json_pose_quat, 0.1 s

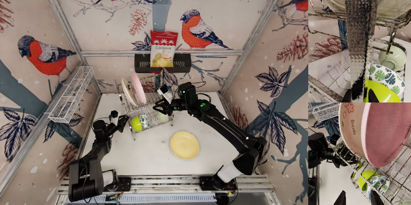R 314 51 356, 25 89 -37, 92 -34 -21, 30. L 345 243 201, 77 -63 -11, -63 -77 2, 21. Camera -111 62 898, 64 0 -77, -1 -100 -1
{"right": {"position": [0.314, 0.051, 0.356], "rotation": [0.386, -0.713, -0.423, -0.405], "gripper": 0.030}, "left": {"position": [0.345, 0.243, 0.201], "rotation": [0.232, 0.703, -0.242, 0.627], "gripper": 0.021}}

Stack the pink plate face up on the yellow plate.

{"right": {"position": [0.323, 0.063, 0.396], "rotation": [0.425, -0.668, -0.428, -0.436]}, "left": {"position": [0.345, 0.243, 0.204], "rotation": [0.228, 0.695, -0.247, 0.636], "gripper": 0.000}}
